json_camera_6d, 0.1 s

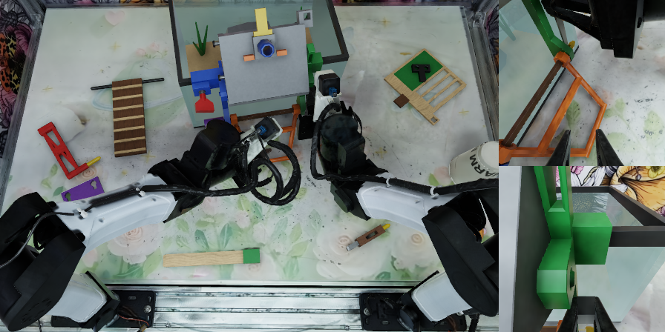R 130 -148 802, -16 -82 54, 99 -16 5, 15. L 25 -39 813, 62 -30 72, 57 81 -15, 25. Camera 844, -2 -34 -94
{"right": {"position": [0.130, -0.148, 0.802], "rotation": [-0.046, -0.544, -0.838, 0.986, -0.160, 0.049], "gripper": 0.015}, "left": {"position": [0.025, -0.039, 0.813], "rotation": [0.537, -0.505, -0.676, 0.568, 0.809, -0.153], "gripper": 0.025}}

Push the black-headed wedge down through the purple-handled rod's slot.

{"right": {"position": [0.130, -0.146, 0.805], "rotation": [-0.055, -0.555, -0.830, 0.985, -0.165, 0.045], "gripper": 0.000}, "left": {"position": [0.025, -0.039, 0.813], "rotation": [0.537, -0.505, -0.676, 0.568, 0.809, -0.153], "gripper": 0.026}}
